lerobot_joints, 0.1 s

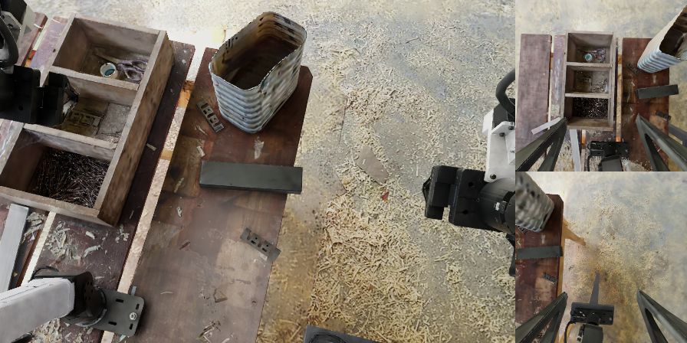R joints -7 76 94 -85 -4 -11, 262 -281 281, 40 3 -91, 8 -100 0, 92. L joints 13 76 98 -85 6 11, 271 309 303, 47 1 -88, 3 -100 0, 92. Camera 64 -46 788, 31 7 -95, 22 -98 0
{"right_j1.pos": -7.4, "right_j2.pos": 75.7, "right_j3.pos": 94.2, "right_j4.pos": -85.4, "right_j5.pos": -4.5, "right_j6.pos": -11.3, "right_grip.pos": 100, "left_j1.pos": 13.4, "left_j2.pos": 76.5, "left_j3.pos": 98.4, "left_j4.pos": -84.5, "left_j5.pos": 5.7, "left_j6.pos": 10.7, "left_grip.pos": 100}

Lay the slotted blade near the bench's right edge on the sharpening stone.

{"right_j1.pos": -0.2, "right_j2.pos": 73.0, "right_j3.pos": 89.0, "right_j4.pos": -83.9, "right_j5.pos": -2.2, "right_j6.pos": -12.4, "right_grip.pos": 100, "left_j1.pos": 13.4, "left_j2.pos": 76.5, "left_j3.pos": 98.4, "left_j4.pos": -84.5, "left_j5.pos": 5.7, "left_j6.pos": 10.7, "left_grip.pos": 100}
